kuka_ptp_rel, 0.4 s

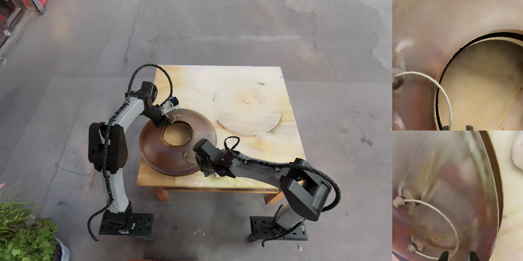R joints 54 94 56 -19 6 112, 247 12 82, 40 38 -84, -75 -39 -54, 17. L joints -9 117 95 -54 24 44, 429 163 102, 15 -44 -89, -84 -53 13, 14. Camera -124 1 935, 52 3 -85, 3 -100 -2

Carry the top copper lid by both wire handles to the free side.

R: PTP_REL {A1 -0.04, A2 0.21, A3 0.01, A4 0.41, A5 -0.04, A6 -0.05}
R: GRIP(15.8)
L: PTP_REL {A1 -0.14, A2 0.31, A3 0.03, A4 0.20, A5 -0.21, A6 0.10}
L: GRIP(14.1)
